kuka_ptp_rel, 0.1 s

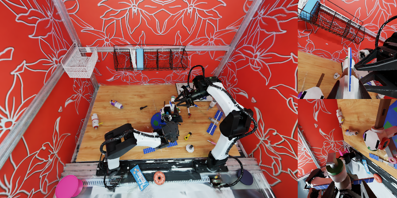R joints 11 104 102 -86 -62 13, 307 -98 275, -12 88 -46, -13 -48 -87, 41. L joints -72 103 56 58 -64 -15, 275 -66 270, 99 -15 9, -17 -89 42, 28. Camera -148 96 863, 64 -2 -77, -3 -100 1

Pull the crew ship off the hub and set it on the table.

R: PTP_REL {A1 0.39, A2 -0.23, A3 -0.44, A4 0.92, A5 0.16, A6 0.86}
R: GRIP(40.0)
L: PTP_REL {A1 -0.01, A2 0.04, A3 -0.07, A4 0.13, A5 -0.06, A6 0.02}
L: GRIP(0.0)
